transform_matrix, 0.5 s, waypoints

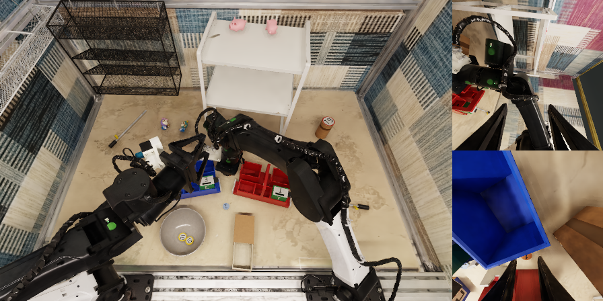R 354 3 31, 3 8 -100, 96 -27 1, 33. L 273 60 302, 82 -57 -6, 10 3 99, 60. Camera -2 0 744, 52 1 -86, 0 -100 -1
right matrix: 0.268 0.963 0.034 0.354 0.959 -0.270 0.085 0.003 0.091 0.010 -0.996 0.031; gripper: 0.033
left matrix: 0.561 0.099 0.822 0.273 0.824 0.030 -0.566 0.060 -0.081 0.995 -0.064 0.302; gripper: 0.060

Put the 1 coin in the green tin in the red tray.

right matrix: 0.272 0.962 0.027 0.351 0.959 -0.273 0.076 0.000 0.080 0.005 -0.997 0.011
left matrix: 0.567 0.104 0.817 0.273 0.819 0.028 -0.572 0.060 -0.083 0.994 -0.069 0.302; gripper: 0.059
